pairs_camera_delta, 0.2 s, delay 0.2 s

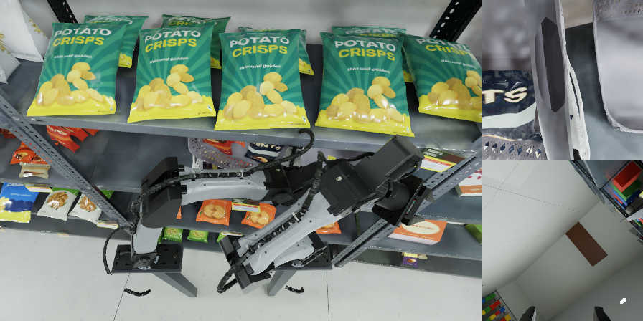R 377 100 539, 88 34 33, 41 -89 -17, 39. L 138 13 796, 15 -37 92, 96 27 -5, 3. Camera 865, -1 -55 -84

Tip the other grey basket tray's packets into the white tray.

R: position x=+0 y=+0 z=+0 rotation rx=+0.1 ry=+0.0 rz=-0.1 grip=+1 | L: position x=+22 y=-60 z=+27 rotation rx=+14.0 ry=-2.5 rz=-4.0 grip=-3
